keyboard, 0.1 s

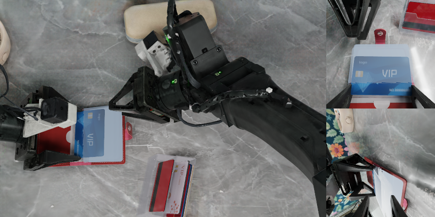R -69 698 260, -81 58 -3, 58 81 -1, 33. L -157 728 221, 82 57 3, 3 1 -100, 85. Camera 752, 0 94 35, 100 0 0

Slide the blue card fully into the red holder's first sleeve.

R> x1 L> x5
